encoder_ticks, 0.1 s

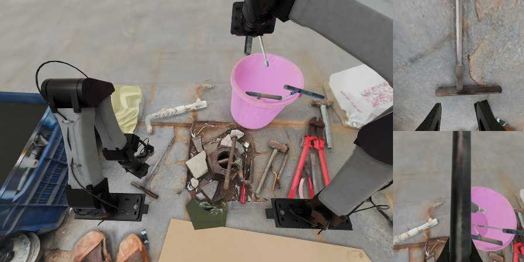R joints 33 110 113 -48 35 24, 472 -118 606, 80 -17 -58, -14 -99 9, 18. L joints 1 141 24 25 0 27, 161 313 111, -3 1 -100, -45 -89 1, 44. Camera -13 10 863, 47 5 -88, 3 -100 -4
2422,3299,3336,1497,2448,2321,18,2054,3649,2324,2332,2044,2359,44

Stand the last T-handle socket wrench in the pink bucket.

2398,3344,3346,1510,2425,2350,0,2036,3738,2378,2352,2036,2340,44
